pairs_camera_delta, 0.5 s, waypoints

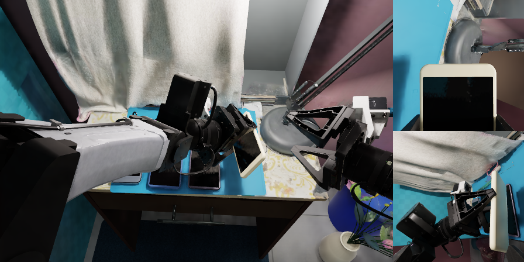R 164 7 452, -69 -39 61, 32 59 74, 94. L 94 13 583, 74 5 67, 52 -68 -52, 70. Camera 581, -1 -59 -81

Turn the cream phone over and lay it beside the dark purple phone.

R: position x=+40 y=+24 z=+6 rotation rx=-7.8 ry=+23.2 rz=-10.5 grip=+1 | L: position x=+6 y=+5 z=+18 rotation rx=+5.7 ry=-20.5 rz=+17.1 grip=-11
